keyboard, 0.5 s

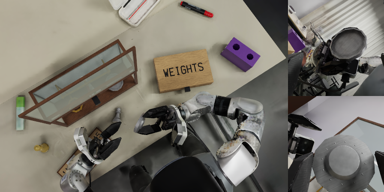R -2 765 62, -84 -47 -25, 25 -76 60, 61. L -75 789 38, 73 -35 59, 8 -82 -57, 79. Camera 952, 0 98 18, 100 0 0

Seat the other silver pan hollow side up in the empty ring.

R> d24 r20 w11 i5 e1 j11 x6 L> d37 r12 w11 i6 e6 l8
